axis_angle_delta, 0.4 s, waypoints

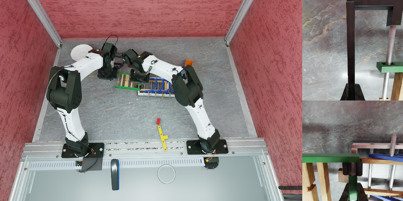R 365 29 62, 21 9 -97, -9 -99 -11, 12. L 389 191 70, 23 4 -97, -8 -100 -6, 8. Camera -195 -17 917, 46 -2 -89, -3 -100 0

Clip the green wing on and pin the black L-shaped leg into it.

right position: -0.1 0.0 0.0; rotation: -0.76 -0.33 0.55 0.9; gripper: 0.0
left position: -0.9 0.1 -0.1; rotation: 0.40 0.75 -0.52 0.5; gripper: 0.0
